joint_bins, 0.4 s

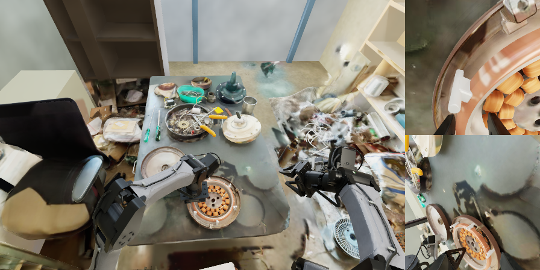R joints -21 72 60 -53 -37 37, 299 -310 187, 53 46 -72, -55 -46 -70, 51. L joints -46 120 96 -65 2 -50, 279 21 51, -2 -1 -100, 7 -100 1, 32. Camera -43 16 825, 65 -4 -76, -4 -100 2

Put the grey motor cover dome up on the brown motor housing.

128 128 128 128 128 128 142 128 126 139 118 127 128 96
